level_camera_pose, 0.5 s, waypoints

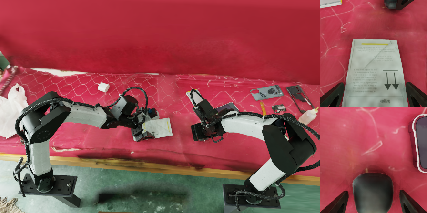R 191 911 470, -6 95 31, 98 -1 21, 78. L -42 905 494, 72 68 12, 16 0 -99, 94. Camera 935, 0 83 56, 100 0 0
R548728367494595531598499521078 L489726374572568512516500401094

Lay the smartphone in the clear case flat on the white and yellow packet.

R555709374504595532599500487079 L489717374571569511516499401094
